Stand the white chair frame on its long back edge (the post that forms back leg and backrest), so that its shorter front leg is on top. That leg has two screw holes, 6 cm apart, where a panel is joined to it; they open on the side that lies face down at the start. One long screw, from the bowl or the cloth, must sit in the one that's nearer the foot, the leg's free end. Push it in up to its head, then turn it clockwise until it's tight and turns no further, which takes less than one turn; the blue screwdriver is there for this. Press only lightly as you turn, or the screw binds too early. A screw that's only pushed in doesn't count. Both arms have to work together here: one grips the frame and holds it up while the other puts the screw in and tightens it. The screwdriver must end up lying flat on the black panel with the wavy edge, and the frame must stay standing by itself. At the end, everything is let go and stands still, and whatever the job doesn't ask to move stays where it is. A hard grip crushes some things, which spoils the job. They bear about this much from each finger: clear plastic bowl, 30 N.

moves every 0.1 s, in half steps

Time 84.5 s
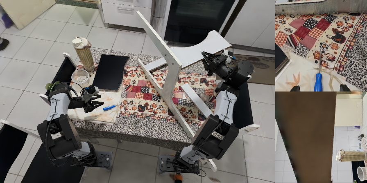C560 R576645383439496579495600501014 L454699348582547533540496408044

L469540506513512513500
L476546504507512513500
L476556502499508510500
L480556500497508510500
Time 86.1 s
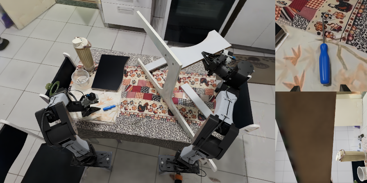C560 R576645383439496579494600501014 L447716348577557529534501406044

L508510497494502496500
L508508497494502496500
L508508497494502496500
L506508498
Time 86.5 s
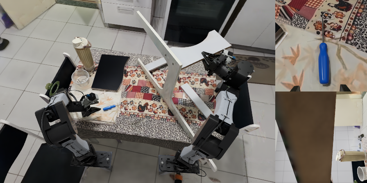C560 R576645383439496579494600501014 L447717348577557528535500406044

L506504500
L504500500
L504498500
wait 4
L525514508
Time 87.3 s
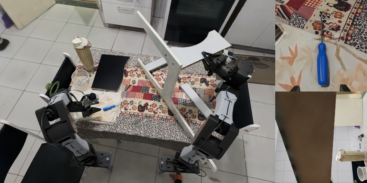C560 R576645383439496579494600501014 L448718348577557528534500406044

L545526514
L552526506494498498500
L544522504490494495500
L536518505492494495500
